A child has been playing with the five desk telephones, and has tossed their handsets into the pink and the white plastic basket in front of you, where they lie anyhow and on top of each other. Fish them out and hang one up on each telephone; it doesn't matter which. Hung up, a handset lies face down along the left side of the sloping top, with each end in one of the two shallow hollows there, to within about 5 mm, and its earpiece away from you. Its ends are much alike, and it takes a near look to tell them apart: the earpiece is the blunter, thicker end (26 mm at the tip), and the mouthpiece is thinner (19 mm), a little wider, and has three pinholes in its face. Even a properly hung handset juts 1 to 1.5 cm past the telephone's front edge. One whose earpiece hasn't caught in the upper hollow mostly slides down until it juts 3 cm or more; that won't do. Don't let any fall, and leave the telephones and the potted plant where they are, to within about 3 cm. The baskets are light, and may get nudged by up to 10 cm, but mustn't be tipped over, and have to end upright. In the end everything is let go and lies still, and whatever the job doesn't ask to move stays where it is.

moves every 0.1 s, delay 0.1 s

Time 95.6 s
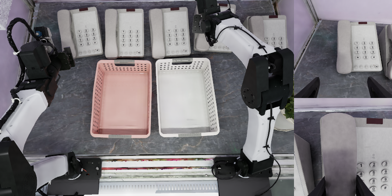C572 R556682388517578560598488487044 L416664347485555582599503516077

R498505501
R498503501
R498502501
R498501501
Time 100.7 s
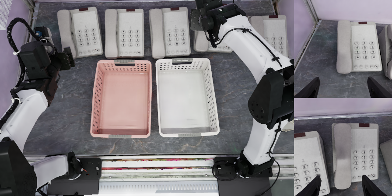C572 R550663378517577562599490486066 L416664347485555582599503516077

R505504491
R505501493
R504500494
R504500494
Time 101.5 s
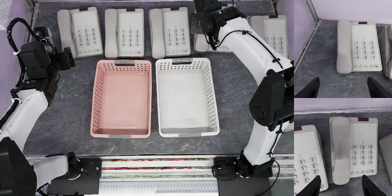C572 R551665375518578560598488486066 L416664347485555582599503516077

hold
hold
R500502501
R500502501
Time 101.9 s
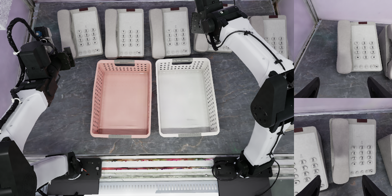C572 R551663375518578560598489485066 L416664347485555582599503516077

R500502501
R500502501
R500502501
R500502501
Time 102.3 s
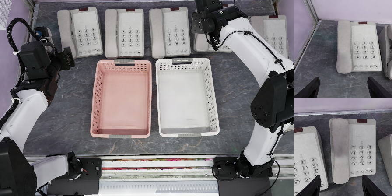C572 R551663375518578560598489485066 L416664347485555582599503516077

hold
hold
hold
hold
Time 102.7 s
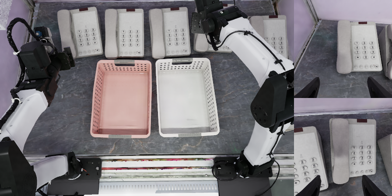C572 R551663375518578560598489485066 L416664347485555582599503516077

hold
hold
hold
hold
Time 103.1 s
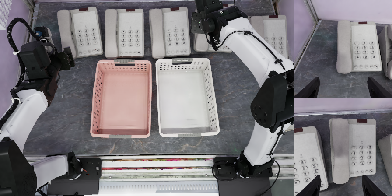C572 R551663375518578560598489485066 L416664347485555582599503516077

done
